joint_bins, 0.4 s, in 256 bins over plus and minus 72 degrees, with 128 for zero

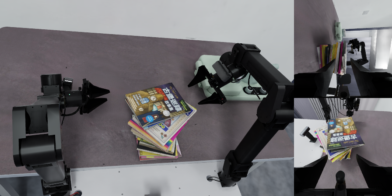R joints -1 98 85 -91 -49 -107, 268 -179 199, -15 76 -63, 99 17 -3, 87. L joints 4 81 35 2 80 -45, 274 158 175, 21 -97 -11, -1 -11 99, 45. Camera -251 201 839, 60 -23 -77, -14 -97 18

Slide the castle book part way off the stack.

127 132 117 133 115 118 255 121 113 98 191 125 76 130
